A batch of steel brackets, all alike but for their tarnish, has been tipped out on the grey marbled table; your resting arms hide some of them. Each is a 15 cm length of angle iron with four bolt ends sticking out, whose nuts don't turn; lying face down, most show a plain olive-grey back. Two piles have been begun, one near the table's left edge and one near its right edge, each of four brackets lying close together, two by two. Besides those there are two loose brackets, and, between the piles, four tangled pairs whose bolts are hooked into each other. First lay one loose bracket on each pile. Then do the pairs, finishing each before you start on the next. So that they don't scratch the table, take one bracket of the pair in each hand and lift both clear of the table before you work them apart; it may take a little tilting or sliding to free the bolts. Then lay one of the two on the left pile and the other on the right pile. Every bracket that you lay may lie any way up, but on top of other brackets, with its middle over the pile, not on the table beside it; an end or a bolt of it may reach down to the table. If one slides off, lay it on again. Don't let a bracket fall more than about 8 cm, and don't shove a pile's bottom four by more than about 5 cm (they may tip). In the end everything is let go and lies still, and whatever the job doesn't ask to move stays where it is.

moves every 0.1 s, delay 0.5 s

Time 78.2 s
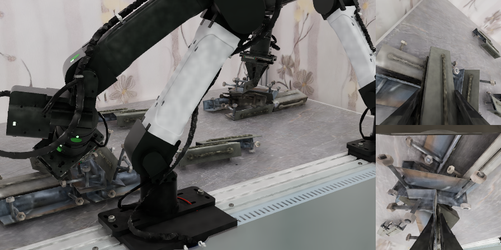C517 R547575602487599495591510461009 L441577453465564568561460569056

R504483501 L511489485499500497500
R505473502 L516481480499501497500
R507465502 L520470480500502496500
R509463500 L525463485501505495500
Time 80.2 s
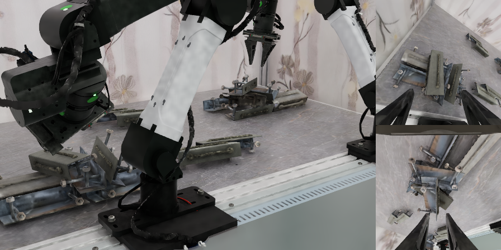C517 R549559602486599495591511461032 L446559443463564568561462569084

hold
R496497496 L501496502499503500500
R493493493500499500500 L502491505499506500500
R487487484501497501500 L505486511497513501500
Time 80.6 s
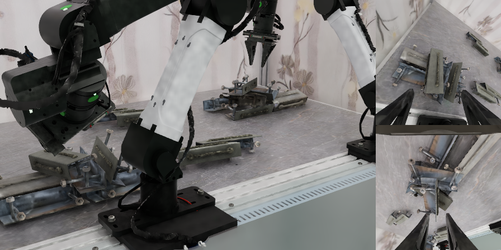C517 R549560603487599495591510461032 L447559442465565567561462569084

R482483476503496502500 L509483516495519501500
R477482466503494503500 L510485518494522501500
R476478461504494504500 L509487518493523502500
R477475462506495505500 L508491517492522503500
R478476464507496506500 L508492517492522504500
R480481463506496506500 L508493516492522505500
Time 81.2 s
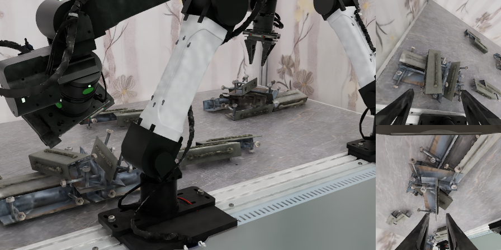C517 R548559602487599495592510462032 L447556444469566568567464565084

R480484463506496507500 L508493516492522506500
R482486462506496507500 L508494516493523506500
R482487462506496508500 L509494517493523506500
R484487462506496508505 L510495517493523505500
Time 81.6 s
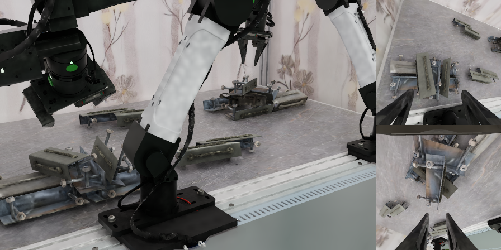C517 R541556590487599495595511471032 L448552450485571569583471548084

R485488462506496509505 L511495517493523506500
R487490462505496509500 L513495517494522506500
R488492462505495509500 L514496517494522506500
R489494462505495509500 L515496517494522505500
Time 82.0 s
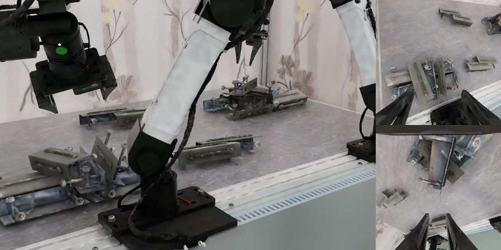C517 R536554577485599497596514478032 L451549456498576565594479527084

R490495461505495510500 L516497517494523505500
R492497461504496510500 L517498516495522505500
R493497462504496511500 L518499515495522505500
R495498463504496511500 L520500514495522505500
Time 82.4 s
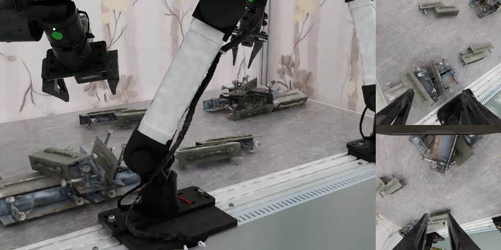C517 R533553564481598499597519486037 L455547463510580560599486502084

R496500463503495511500 L521500514494523505500
R497501463503495511500 L523502512494523505500
R498503463502495511500 L523503511494522504500
R500505464502495511500 L524506509494521504500
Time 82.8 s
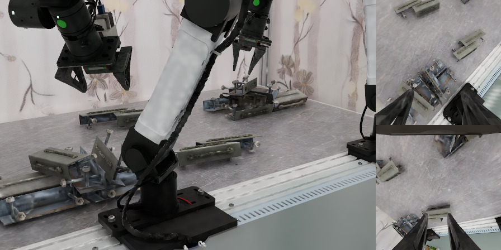C517 R532555551477597499597523494037 L461546469521583551597490477084

R501506465501496512500 L525507508494521504500
R502507466501496512500 L524510510495521505500
R502508466501496512500 L523512514496521506500
R503509467500495512500 L522517519498520507500
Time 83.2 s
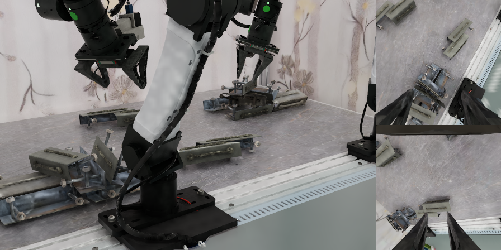C517 R534557538472596498596528502037 L469546474530587539587492451084

R503511468500495512500 L522521524500520508500
R503511473499496512500 L521528525501517508500
R501510476499497512500 L520534524502514507500
R499507480499498511500 L517534523502511506500
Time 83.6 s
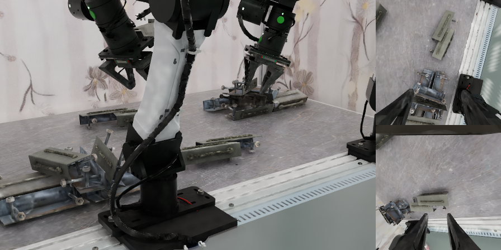C517 R537562526467594496594533510037 L479548477537590524570490430084

R498506482499498511500 L514533522503507505500
R497506484498498510500 L511532520504504504500
R497505487498499509500 L509530517504502503500
R496503489498499509500 L507525515504501503500
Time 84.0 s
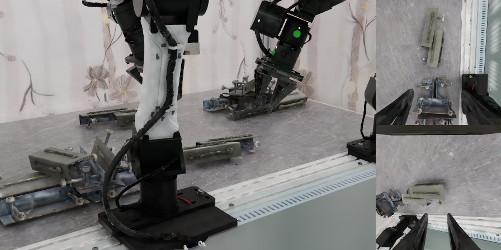C517 R542568516463593493591538517037 L489554483536592512551491414084

R495501489499499508500 L506520514504501503500
R495499491499499508500 L504516511503500502500
R494499493499500507500 L503514509
R495499495499500507500 L502514507
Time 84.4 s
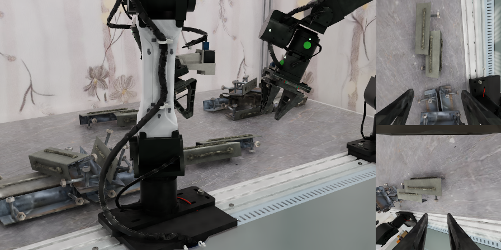C517 R545573511460591491589541520037 L495564487534594508541493409084

R495500495499500506500 L502514505501500501500
R495500494499500506500 L502514504
R495500494499500506500 L502513504
R496500494499500506500 L502513503
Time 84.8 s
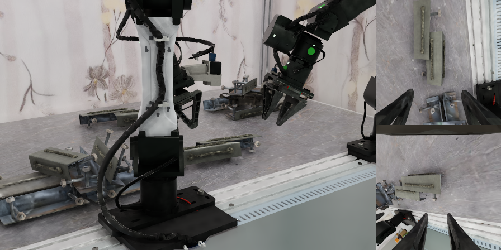C517 R545575509458590490588543521037 L497570490533594509538495408084

R496500495499500505500 L502511503
R496498496499500505500 L501508502
R495496496499501506500 L500506502
R495497496499501505500 L499505501
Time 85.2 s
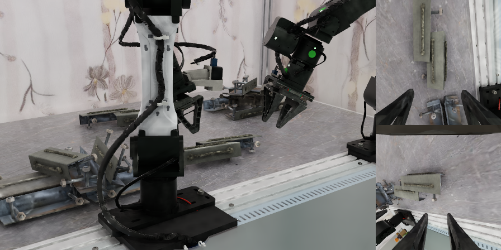C517 R545576508457590489587544522037 L498573491533594509538495408084

R496497497499501505500 L499505501
R496496497499500505500 L499505500
R497496498499500504500 L500505500
R497497498499500503500 L500503501
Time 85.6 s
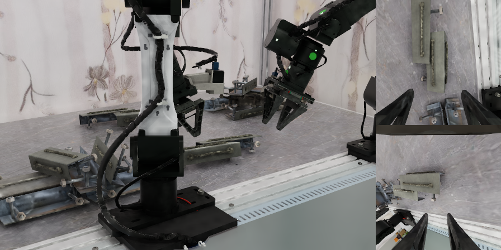C517 R545577507456589489587545522037 L498574491533594509538496407084

R498498499
R499500499
hold
hold
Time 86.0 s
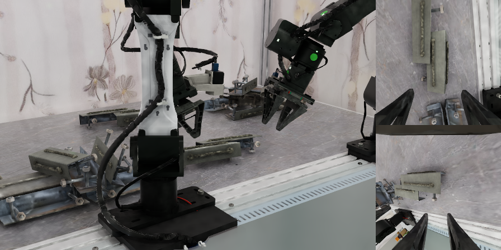C517 R545577507454588489586547521037 L498575491532594509538496408084

hold
hold
R498505499500500500508 L502504500
R495509498499500500508 L504508502
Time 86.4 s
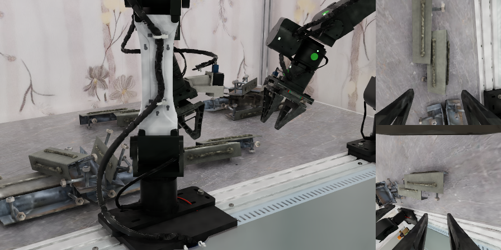C517 R544576507452587489585549521037 L498576491532594510539496408084

R489518497499500500505 L508517503500499499500
R485523496 L509522505
R487518496 L507518505501499498500
R487514497 L506515508
R487510498 L505512509503499499500
R488512498 L507513507
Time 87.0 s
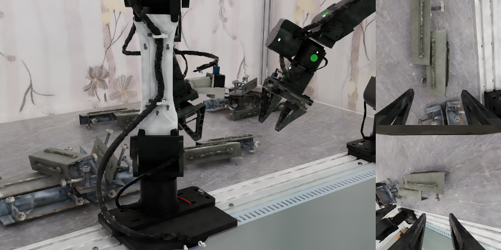C517 R543577506452587489585549521044 L499577491532594509538496408084

R493509498 L505509505
R494507499 L504507505
R494506499 L503506505
R495509499 L504508504
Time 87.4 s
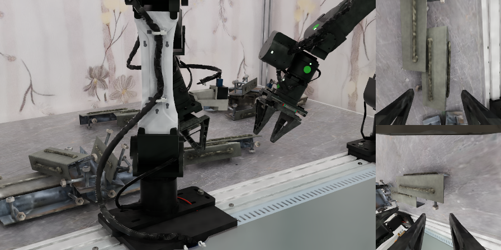C517 R540583506453588488585548521045 L501584492532594508539494408084

R496511499 L503508503
R497508500 L502506503
R497507500 L502505503
R497507500 L503505502
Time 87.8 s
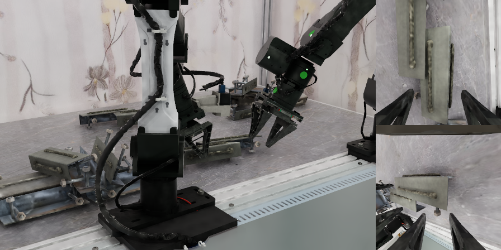C517 R538586505452587488584550521045 L503587493533594509539495408084

R498507500 L502504502
R499506500 L501502502
R500504501
R500503501
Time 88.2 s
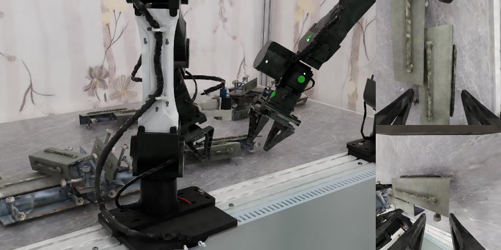C517 R537588505452587488584550521045 L503589493533594509539495408084

R501504501
R501504501
R501503501
R501502501
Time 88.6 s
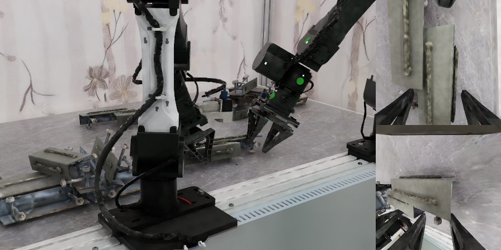C517 R536589504451587488584550521045 L504591493533594509539495408084

hold
hold
R500501501500500499460 L500500499500500500460
R500501501500500499460 L500500499500500500460
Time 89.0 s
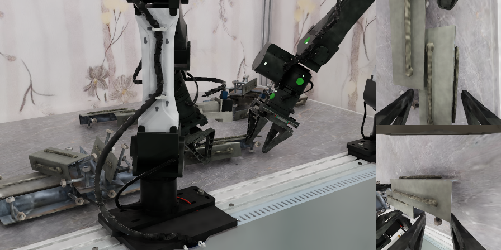C517 R536589504452587488584550521045 L504591494533594510539496408084

R500500501500500499476 L500500499500500500460
R500500501500500499488 L500500500500500500460
R500500500500500499488 L500500500500500500460
R500500500500500499488 L500500500500500500460
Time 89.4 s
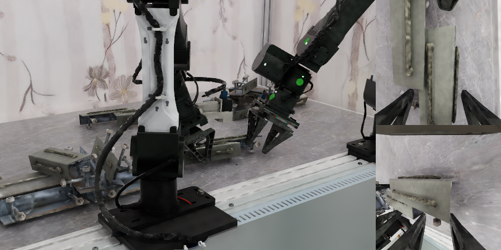C517 R536589504452587488584550521034 L504591494533594510539496408074

hold
hold
hold
hold
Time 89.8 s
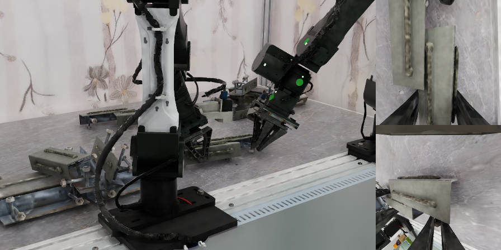C517 R536589504452587488584550520012 L504591494533594510539496408056

hold
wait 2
R500494500 L500494499
R499487500500500501490 L500488499
R500474500 L500474499
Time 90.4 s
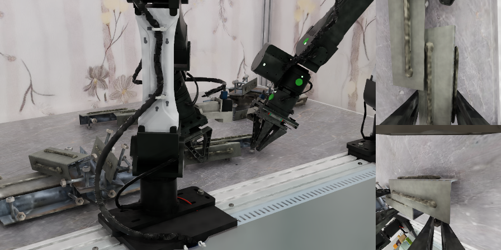C517 R536589504452587488585549520012 L504591494533594510539496408056

R499461500 L500460499
R497458501500500504490 L501457502
R491459501501500507490 L503459506503501498490
R490471504502499507490 L504468503501501498490
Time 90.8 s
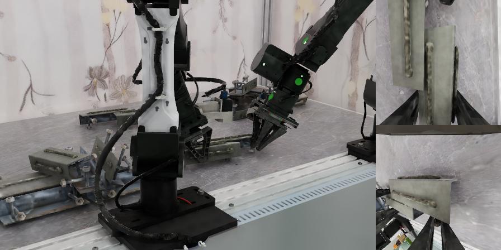C517 R536589504453587488585548521012 L504591493533594510539496408056

R489479507504499507490 L505475500499502498490
R488483510505498508490 L506476498499503497490
R487483512507498508490 L507475499499503497490
R486483514507498508490 L507473499499503497490
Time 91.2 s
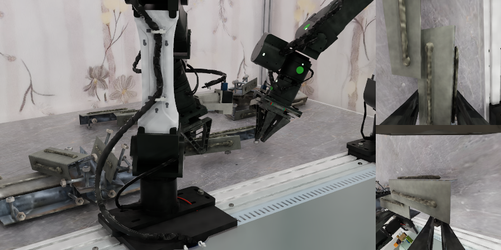C517 R538583505457590488587544520012 L503584491531595506539493408056

R487484516508498507490 L508471497499503497490
R487483517506498507490 L508471494499504497490
R486483517505498507490 L508471491500504497490
R487484514504498507490 L506473491500504498490
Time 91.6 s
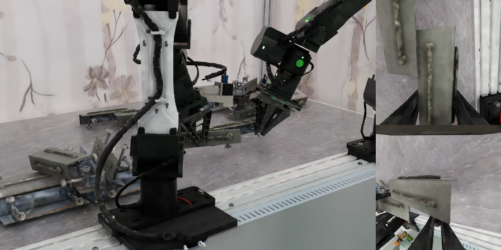C517 R538580505457590489587544522012 L503580490531595502539489409056

R487483512501498506490 L505475491503503498490
R484481510499497507490 L504478492505503499490
R481478509497497509490 L504479494507503499490
R479476507496496510490 L504480494507503500490
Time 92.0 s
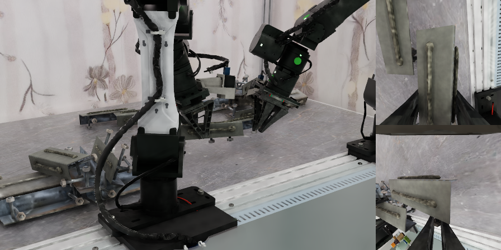C517 R537579508457590491586543526012 L504576490531595500538488408056

R479477502496496511490 L503486496505502499490
R480477501495497511490 L502489496507501499490
R481476501493497511490 L501492497509501500490
R481477501494498511490 L501491499509501500490
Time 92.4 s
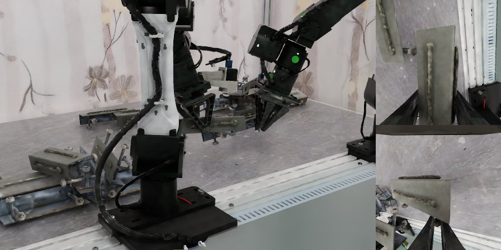C517 R539580513462592492589539525012 L505571487531595500536488408056

R480477501496497511490 L502490503507501499490
R479479498498497511490 L503491506506500498490
R480480498499497511490 L503492506505500498490
R480480499500497512490 L503492506504500498490
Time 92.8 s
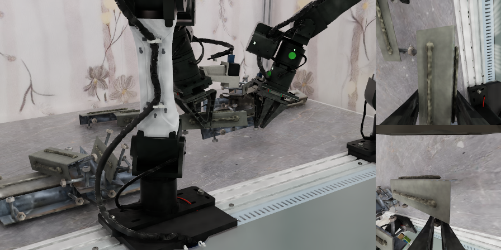C517 R539579514463592488589539524012 L505569485531595504535492407056

R480480499500497512490 L503493505504500498490
R480481500500498512490 L503494504503500499490
R482482501500499511490 L502494504
R486486501501499509490 L502496503
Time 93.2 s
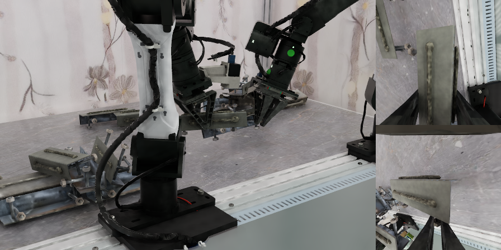C517 R539578515464592485589539522012 L505569484530595507535496406056

R492491501501500505490 L502497503
R496496501 L502497502
L502497502
L501497502
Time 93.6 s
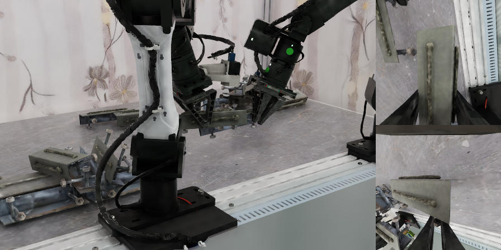C517 R537576515460590483587543523012 L505568485530595509535498406056

L501498501
hold
hold
hold
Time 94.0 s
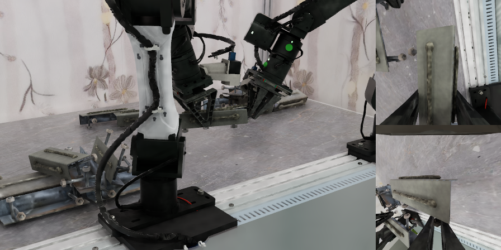C517 R534573515455588484584548524012 L505567485530595510535498406056

R500495507 L493494495
R500490513500502499490 L485489491499499499490
R498479529500504498490 L471477480500496499490
R499473539501505496490 L459469470499493500490
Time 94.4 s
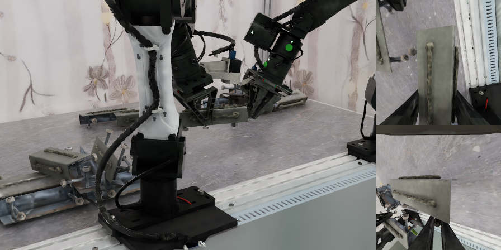C517 R534573515455588484584548524012 L506567485530595510535499406056

R502474541500505494490 L460471465499490500490
R506481537499504491490 L467477464497490499490
R511492527497502489490 L475486467495492497490
R515495525496502488490 L479491472495490496490
R515494526496503489490 L481493477496489496490
R514492526496503490490 L484494481498489497490
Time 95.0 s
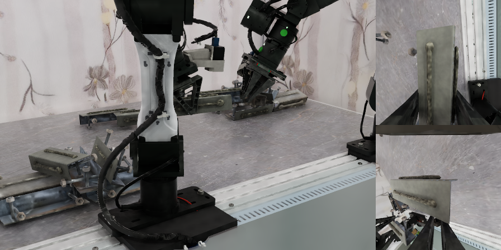C517 R531564526450586489584551518012 L495559483529594518545503411056

R515491527496503491490 L484496484498488497490
R517491527495503491490 L484497486499487497490
R518493525494503490490 L485499488499487497490
R520494525494504490490 L484500490500487497490
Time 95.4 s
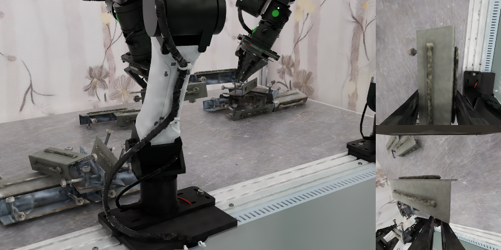C517 R530556539453588493587548513012 L484552475526594523559504419056

R521495525493504491490 L483500491500487497490
R522496523492504491490 L484501492500487497490
R525497523492504491490 L483502493500486497490
R526497523491504492490 L482503493501485497490
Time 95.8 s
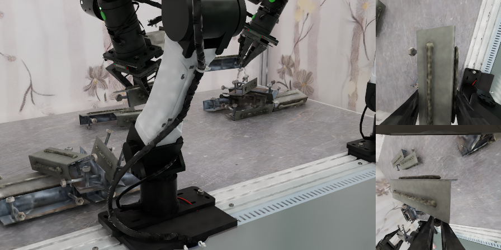C517 R531549552455589497589545507012 L477551471522593528572504431056

R526499520491504492490 L481503494501485497490
R528500520490504492490 L480505494502485497490
R529501520490504493490 L480506493502484497490
R528503518489504493490 L480508493501485496490
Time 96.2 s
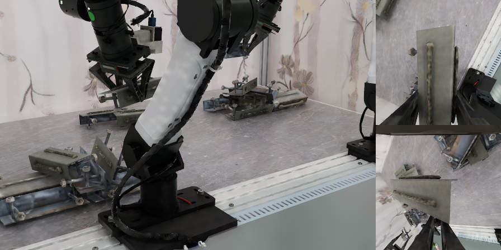C517 R535543564458591500591542500012 L470550469516593533583505444056

R529505518489504494490 L480510492501484496490
R529506518489504494490 L479512491501483496490
R528507516490504495490 L480513491501484496490
R527508518491504496490 L480514490502484496490
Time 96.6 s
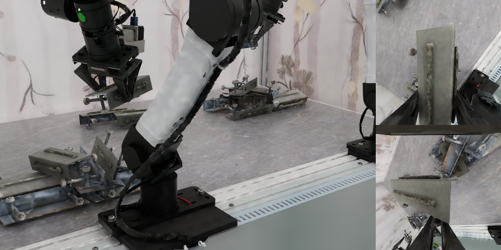C517 R542538576461592503592539493012 L464550466510592537591507459056

R525509520492504498490 L479515489502483496490
R522510520493503499490 L479515489502483496490
R523514521493503499490 L479515488502483496490
R525518520492503499490 L478516486503483496490
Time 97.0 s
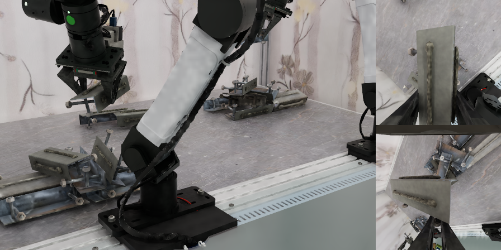C517 R550536588464593504592536485012 L456550463502592540597508477056

R523519518491503499490 L479517486503483496490
R525525515489503499490 L479518484503483497490
R526529511488503499490 L478518484503483497490
R525531506487503499490 L480518484503483498490
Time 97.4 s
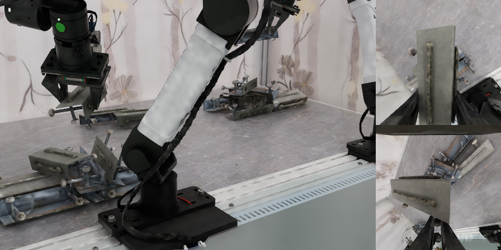C517 R558536599465593508591536479012 L449552459494591541599509495056

R523537500485502499490 L479519482503483498490
R521543496483502499490 L480521480503482498490
R517545492482501499490 L480521480503483498490
R513552490483501500490 L480526478504482498490
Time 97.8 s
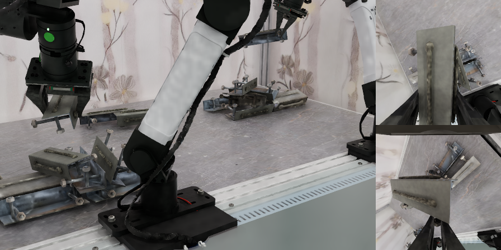C517 R566539609466594509590535474012 L442555454487590541599508514056

R509555490485501500490 L479529475504481499490
R504548489487500501490 L482527478503484499490
R501542491489500502490 L485530483503487500490
R499537491490500502490 L488530488503490501490
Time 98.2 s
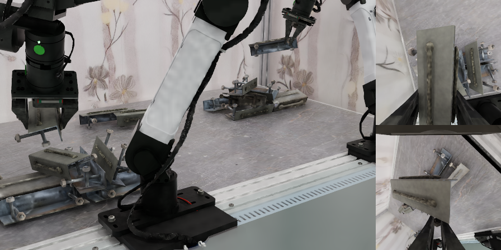C517 R575547614469595505589531468012 L435559448479590539594508532056

R500535488490500502490 L491532489503492500490
R500532486490500502490 L493526491502494500490
R500530484489500502490 L493522495502496501490
R500528484489500502490 L496520498
